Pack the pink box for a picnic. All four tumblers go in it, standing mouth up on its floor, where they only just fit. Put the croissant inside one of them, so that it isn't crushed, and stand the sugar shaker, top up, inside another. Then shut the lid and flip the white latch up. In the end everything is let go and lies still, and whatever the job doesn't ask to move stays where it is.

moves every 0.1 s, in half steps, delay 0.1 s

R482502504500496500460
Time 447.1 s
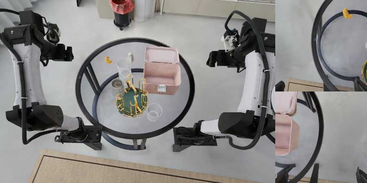C561 R593634362500589546600500500092 L414632367498588548600501502092

R462504505497490501460
R422508510495482502460
R394512517495476502474
R372516519492472504485
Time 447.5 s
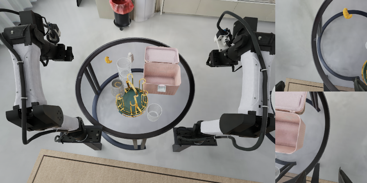C561 R584634363495589545599501510036 L414632367498588548600501502092

R365516521492472504500
R361514526495474502500
R357508529499474502500
R356500528505476504500
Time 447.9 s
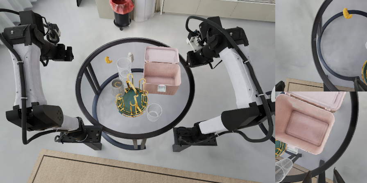C561 R559640366485592535595503532028 L414632367498588548600501502092

R356498526507478505500
R355500524507478505500
R354500526508478503500
R353502525509478503500
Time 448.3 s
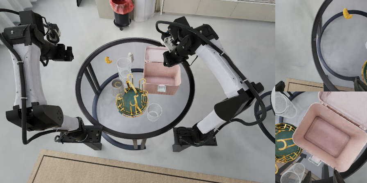C561 R534643369478592531587504549028 L414632367498588548600501502092

R351504524512478507500
R351504522514480507500
R350506520514480507500
R348506519516480508500
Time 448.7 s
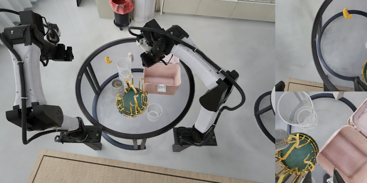C561 R508647372472591531578503562028 L414632367498588548600501502092

R349508517517478511500
R368516518516482510500
R389524519514484507500
R427528518511490504500
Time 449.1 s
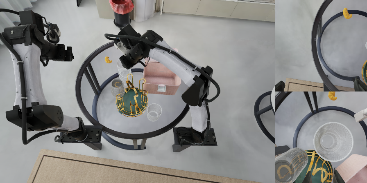C561 R484652374464587533570502571028 L414632367498588548600501502092

R456528516509494503500
R479512510508498503500
R494510504
R497502501
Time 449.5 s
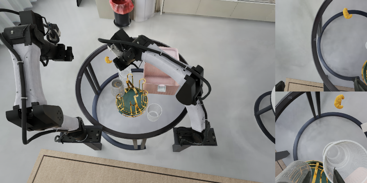C561 R477657376461586534568502573028 L414632367498588548600501502092

R496498501
R496498501
R496498501
hold
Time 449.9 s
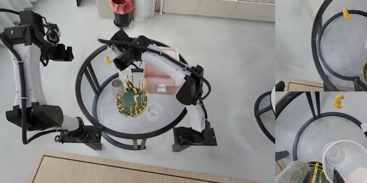C561 R477657376461585535568501573028 L414632367498588548600501502092

hold
hold
hold
hold
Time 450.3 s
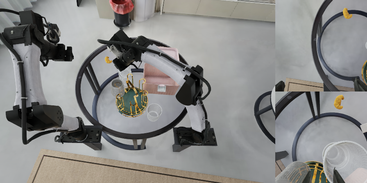C561 R476657376461585535568500573028 L414632367498588548600501502092

R495490515502500505500
R488482532505502510500
R494502528502502507500
R498524516499500504500
R505538510496500499494
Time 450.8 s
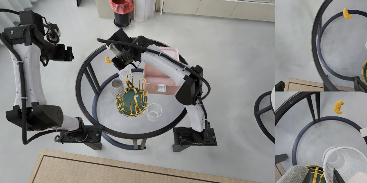C561 R474657379458582538567500574028 L414632367498588548600501502092

R511544504494500498494
R503530503496500499500
R501528496495500496500
R501514498
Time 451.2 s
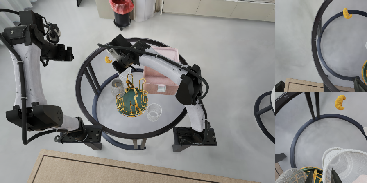C561 R474664379460584536567500574022 L414632367498588548600501502092

R501512498
R504512501
R503512503
R503512503
R503512503
R502512501
R500512500
R501510498
R500510500
R500508500
R501506498
R498502499
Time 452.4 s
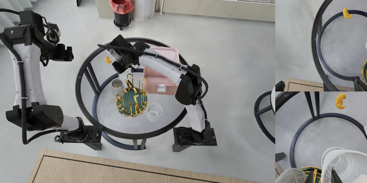C561 R474665379462585536567499574022 L414632367498588548600501502092

hold
hold
R498496499
R498494499
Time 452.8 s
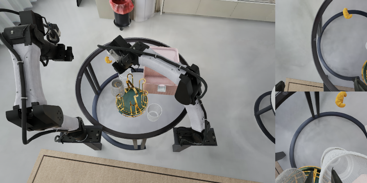C561 R474666378462586535567499574022 L414632367498588548600501502092

R498494499
R498494499501500503478
R498494499501500503478
R500494500501500503489
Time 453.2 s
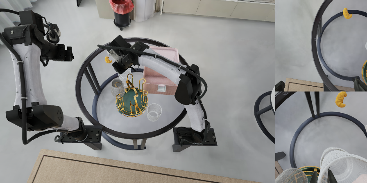C561 R474666378462586535567499574013 L414632367498588548600501502092

R500494500501500503489
R500496500501500503488
R503472497504500506490
R504448495507500509490
R513414494512498513490
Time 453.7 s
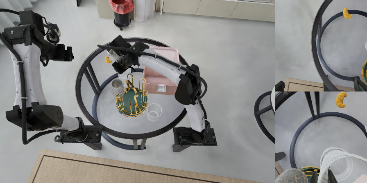C561 R474666379462585535567500574013 L414632367498588548600501502092

R519378494520498516490
R552372504530494498490
R579372516542492483490
R614372531551494470490
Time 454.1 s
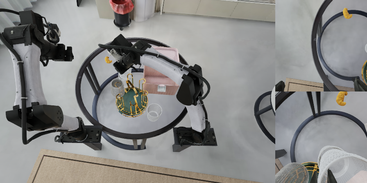C561 R477663376463586534565498576012 L414632367498588548600501502092

R641376545555498465490
R666402541539516474490
R678430533523530485490
R680450521506544500490
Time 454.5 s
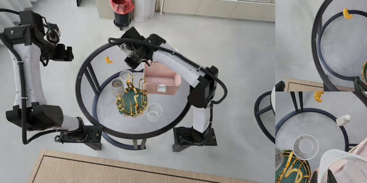C561 R496652380475585547564478574012 L414632367498588548600501502092

R674460514499552515490
R664458506497560526490
R655456501493562536490
R623462496498554535490
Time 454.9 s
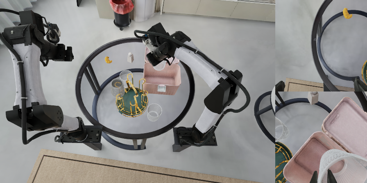C561 R525652383485587547583485554012 L414632367498588548600501502092

R598476493499546532490
R556494493503528522490
R525504494505516515490
R510496495507506509490
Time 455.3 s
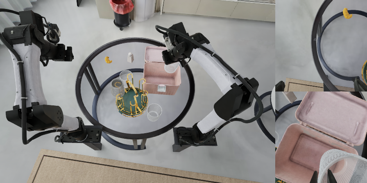C561 R540654383485587547595499533012 L414632367498588548600501502092

R510480495509504505490
R511464500511504504490
R512460502514504503490
R512460502514504503490
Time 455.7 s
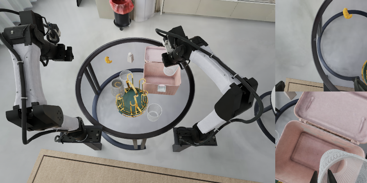C561 R539657383484588545595500532012 L414632367498588548600501502092

R512460502514504503490
R510466502510502502490
R508480503506502500490
R505492504
